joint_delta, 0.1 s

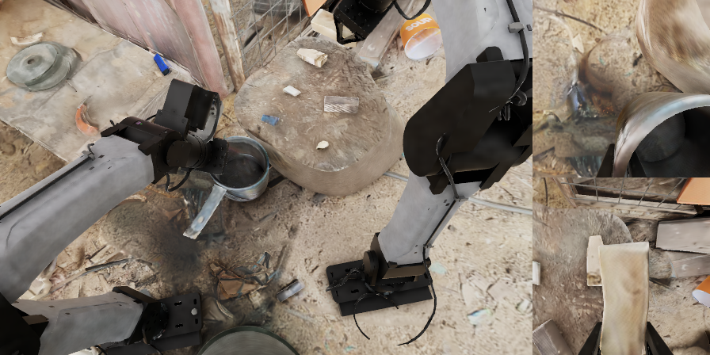R joints -5 107 118 -81 -8 -45, 412 -243 258, 34 11 -93, 64 -75 15, 37. L joints -32 85 56 -36 -3 -7, 296 53 101, 39 -18 -90, -42 -91 0, 12. Camera -12 -33 643, 40 -2 -92, -18 -98 -5

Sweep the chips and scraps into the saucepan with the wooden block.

R493524492531498483463 L509503500500532512488
